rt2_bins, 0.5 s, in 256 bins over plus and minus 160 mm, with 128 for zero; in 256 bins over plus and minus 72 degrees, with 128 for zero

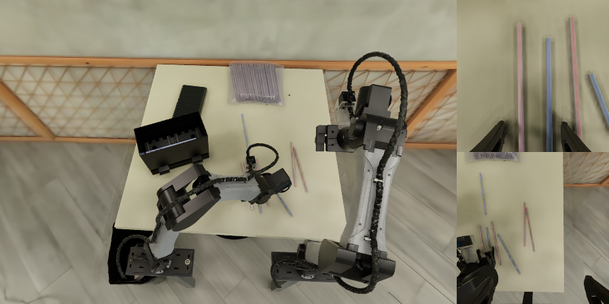R 274 -268 318, 49 1 -87, 1 -100 -1, 93. L 262 -61 14, 48 9 -87, 17 -98 0, 58. Camera -138 -5 952, 50 3 -86, 3 -100 -1

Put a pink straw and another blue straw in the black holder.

0 128 128 128 128 128 128 0 128 128 128 128 128 128 96
